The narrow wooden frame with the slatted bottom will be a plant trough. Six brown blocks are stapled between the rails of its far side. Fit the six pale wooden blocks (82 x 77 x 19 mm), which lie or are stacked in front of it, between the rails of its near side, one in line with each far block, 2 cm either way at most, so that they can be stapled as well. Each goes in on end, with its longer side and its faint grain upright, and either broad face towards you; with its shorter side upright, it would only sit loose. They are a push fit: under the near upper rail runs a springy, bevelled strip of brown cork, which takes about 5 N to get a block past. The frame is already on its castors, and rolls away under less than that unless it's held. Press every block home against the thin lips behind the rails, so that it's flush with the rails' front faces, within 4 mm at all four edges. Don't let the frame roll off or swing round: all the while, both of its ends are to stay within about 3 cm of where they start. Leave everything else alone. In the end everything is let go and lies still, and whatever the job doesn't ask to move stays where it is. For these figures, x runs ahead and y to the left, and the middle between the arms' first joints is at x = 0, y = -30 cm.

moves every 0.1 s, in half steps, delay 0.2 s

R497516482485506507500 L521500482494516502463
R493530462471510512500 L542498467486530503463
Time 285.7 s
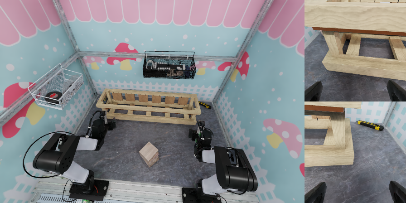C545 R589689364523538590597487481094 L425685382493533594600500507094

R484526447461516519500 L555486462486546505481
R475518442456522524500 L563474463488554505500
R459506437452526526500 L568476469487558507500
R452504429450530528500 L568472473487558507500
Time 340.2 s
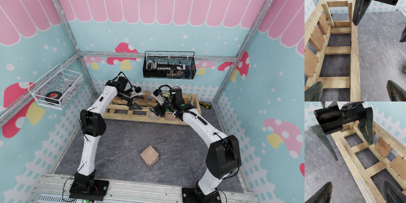C545 R507646380428550549553494584067 L490655391585551493491501400093

R497526488484456495500 L503438466508494503500
R500532494484458495500 L510430449513488509500
R500536500482456495500 L513434437513482515500
R499546514484454497500 L516458429506476526500
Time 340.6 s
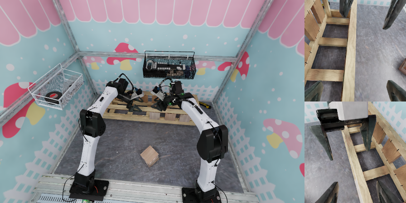C545 R507647385422555531534496594058 L489658387582557493496493400093

R503562516484454495500 L517472434504472532500
R503558490480464498500 L515492441501468534500
R503540468480476500500 L511504441499466536500
R504518448478484502500 L505496465504472524500
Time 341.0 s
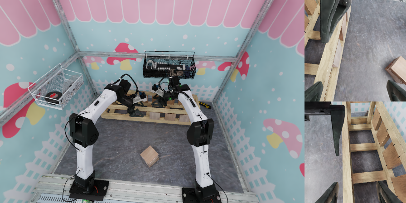C545 R507652395420558517516494598058 L492655373572569497505490401093

R499496458486490505500 L505496467506474522500
R498492468489492507500 L507498461506472522500
R498490474490494507500 L505496465506476520500
R498484480494496506500 L513498457506478520500
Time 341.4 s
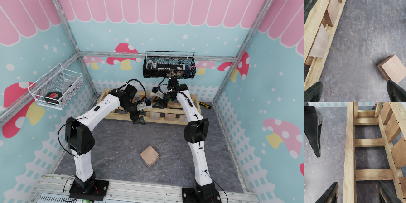C545 R507657393421560509510499599058 L493660363559581499519485403093

R499486488 L513502455504476520500
R501486492 L507502459503478518500
R502488496 L511506455503476518500
R502492500 L510508453502474520500
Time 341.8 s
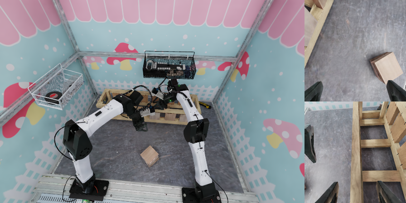C545 R507657390419559504508504600058 L495666353546589500530484406093

R502498502 L509506457501478518500
R502504504 L511508455501478518500
R502504504 L506516451498476522500
R500502504 L503516458498478520500
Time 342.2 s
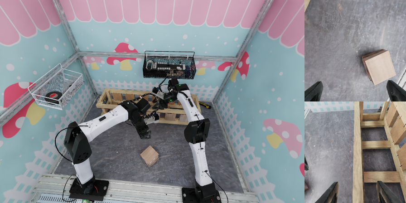C545 R507655389419558504508503600058 L498671344534594499540485409093

L506522451496478524500
L504536450492474529500
L501534464494478525500
L503532466492480525500
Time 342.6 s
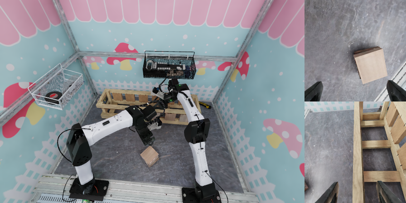C545 R507655389419558505508503600058 L500675335523597499549487414093

L504524472494482523500
L506520475496484520500
L512514477497486518500
L513506481497488516500
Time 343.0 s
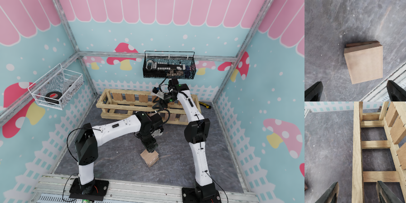C545 R507655390419558505508503600058 L500682328509599493558489420093

L511502489497488516500
L507502491499490514500
L502498496501494510500
L502496496501494510500
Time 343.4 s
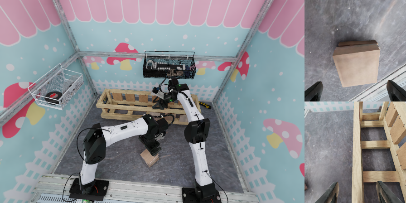C545 R507655390419558505508503600058 L503686324500599489564492424093

L504496500501494510500
L508500499499492512500
L506504496497492514500
L504500496499494512500
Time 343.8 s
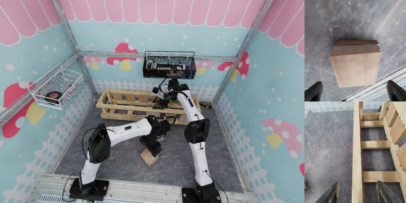C545 R507655390419558505508503600058 L503688323495599487567494426093

L500494498501496508500
L498488500
L498486502
L500488504
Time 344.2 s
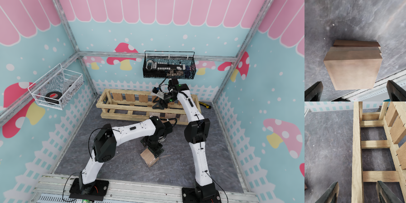C545 R507655390419558505508503600058 L504690322490598485570496429093

L502488504
L502490504
L500494502
hold
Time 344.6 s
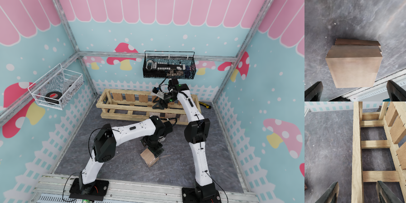C545 R507656390419558505508503600058 L504689323489598485571497429093

hold
hold
hold
hold
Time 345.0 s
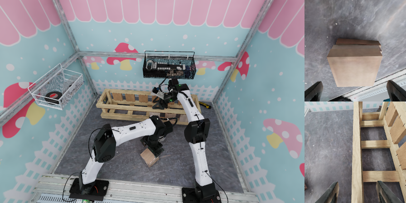C545 R507656390419558505508503600058 L504688323489598486570498429093

R496504506506500502500 L502506496498502502500
R493510513514500501500 L500516494496502504500
R494522506510500501500 L500526494494502506500
R498516500508500501500 L498536494495502510500
R500508500508500501500 L498540496493502511500
R502504498506500502500 L498540496495502510500
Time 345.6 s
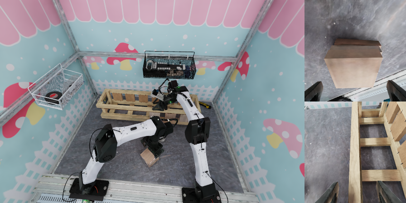C545 R507661390419559505508502600058 L504690322487598485570499429093

R502502496 L498534500494500506500
R502502494502500500500 L500526500
R502496494 L502518502498500502460
R502490496 L502514502498500500460
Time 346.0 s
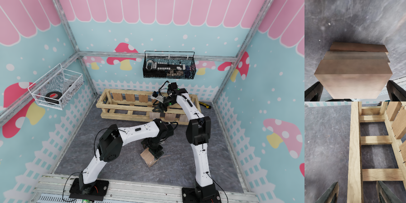C545 R507664390419559506508502600058 L503695322481597482570500428093

R502490494 L502514502498500500460
R502490494 L502512500498500500460
R502490494 L502512500498500500460
R502494494 L506492506504500494490
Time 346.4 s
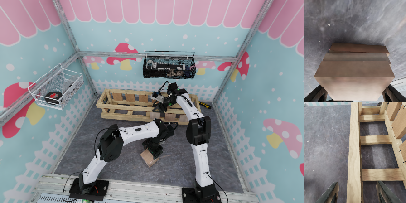C545 R507665390419559506508501600058 L503696322481597482570501428076

R502498494 L509470509507500489490
R500502496 L498452526519498482490
R500506500 L487436543528494478490
R500504500 L474430554542490473490
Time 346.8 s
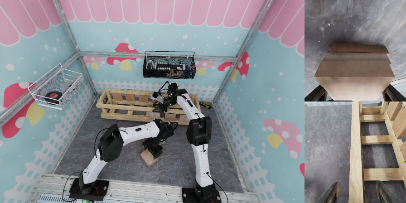C545 R507664390419559506508501600058 L503696322481597483570501428076

L467432561550486468490
L453446566552484470490
L449454570554482470490
L446458576554482470490
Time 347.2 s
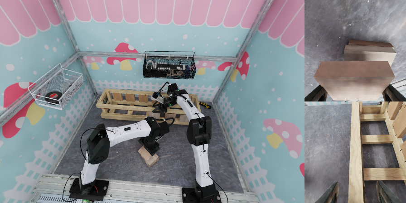C545 R507665390419559506508501600058 L498689326492600498571505430076

L442456581554484470490
L465460567544488474490
L465460569544490474490
L461464569544492474490
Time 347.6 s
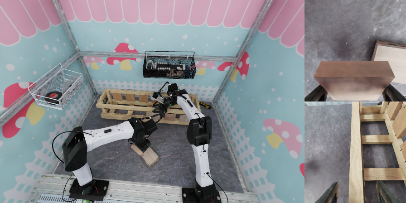C545 R507665390419558506508501600058 L487685333500598518577511438076

L459468561538492477490
L453460568542492477490
L458456574546494474490
L459460565542494477490
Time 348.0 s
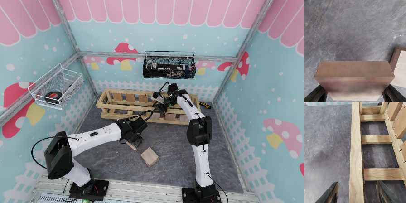C545 R507665389419558506508501600058 L478683340506594532581514443076

L455456570544494476490
L456454576548494474490
L457456570546496474490
L455452572548496474490
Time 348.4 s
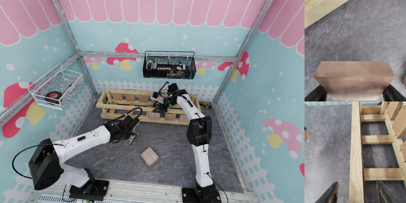C545 R507665389419558506508501600058 L469682347512588546585515449076

L460446575552496472490
L465448571548498474490
L464444573552496472490
L462438577556498472490
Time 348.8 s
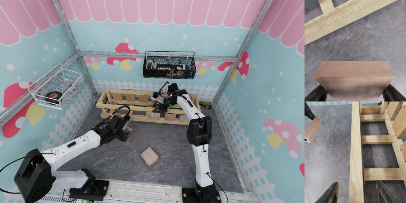C545 R507665389419558506508501600058 L458681354515579559589516457076

L465438571552498474490
R500502500500500500460 L464430573558496473490
R500502500500500500460 L462424577562496473490
R500502500500500500462 L467426567558498475490
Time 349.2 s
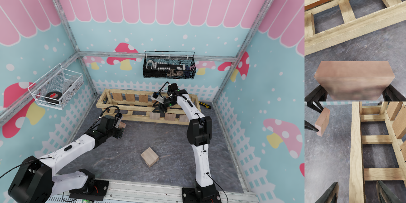C545 R507665389419558506508501600048 L449681362516569571592515464076

R500500504502500500481 L461418569562496475490
R500500504502500500481 L459414571568494475490
R500500504502500500481 L470426558559496479490
L464436555557494482490
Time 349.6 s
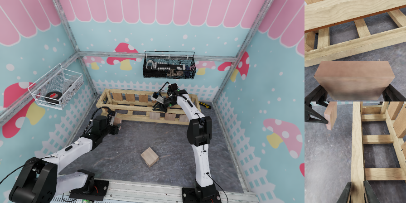C545 R507665389419558506508501600019 L441679370517554582595511472077

L466434553559492481490
L465438545553492484490
R498500502 L471442538551492484490
R498498500 L477436538551494484490
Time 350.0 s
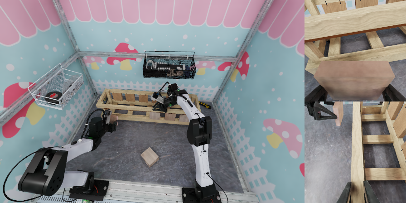C545 R507665389419558506508501600019 L434681377515541590598509480077

R498498498500498502490 L477442536549492484490
L482440525543494487490
L488436521543496489490
L492434521541496489490
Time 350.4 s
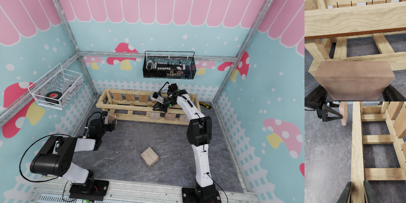C545 R507665389419558506508501600019 L430684381512533594599505485077

L489444519537496491490
L489450515533496491490
L489450515533494491490
L489450513533494491490
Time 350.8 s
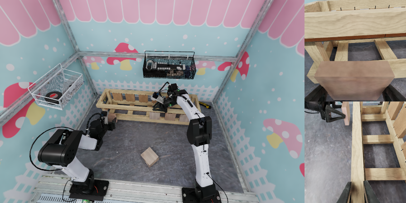C545 R507665389419558506508501600019 L429684384512526596599503487077

L489450511531494492490
L490442507530496494490
L490438505528496496490
L492440503526498496490
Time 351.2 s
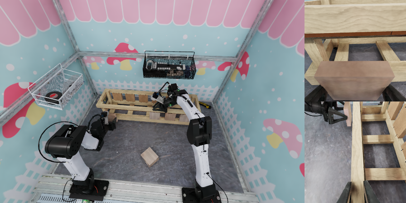C545 R507665389419558506508501600019 L429686385511522597599500489077

L492444503524498498490
L492446503524498498490
L492452501522498498490
L494458500518498499490
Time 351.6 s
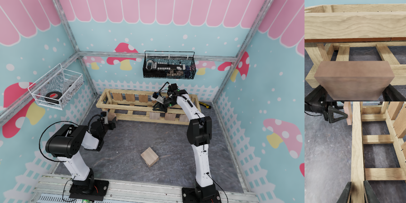C545 R507665389419558506508501600019 L428684386510519598599500489077

L498468500512500499490
L500478500508500499490
L500486500
L500494500
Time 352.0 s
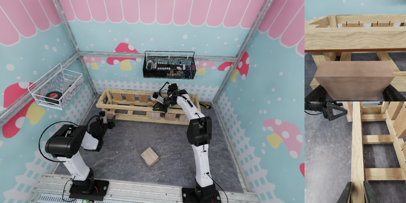C545 R507665389419558506508501600019 L428680386510512599600500490077

hold
hold
hold
L500504500
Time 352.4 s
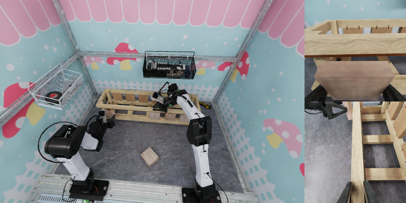C545 R507665389419558506508501600019 L428678386510510599600500490077

L500504500
L500504500
L497508510502496500490
L492510521506492498490
L494514531504494498490
L501510538
L505498536506498500490
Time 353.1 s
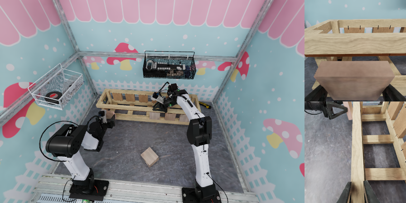C545 R507665389419559506508501600019 L427680387508510599600500492077

L504500530508500499490
L506522520498500500490
L507540513490500501490
L507542511484500501490
